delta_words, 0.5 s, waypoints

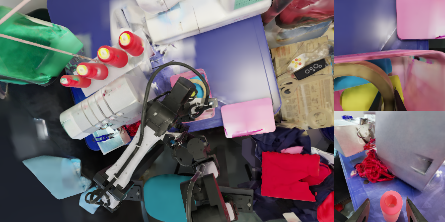R -207 800 -156, -90 23 36, 37 1 93, 51. L -78 762 -56, 35 94 1, 17 -5 -98, 16. Camera 839, -23 97 -10, 97 24 0

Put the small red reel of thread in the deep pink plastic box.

R left 2 down 1 away 2 tipaway 0 close 1 L left 2 down 3 near 3 tipaway 0 close 16
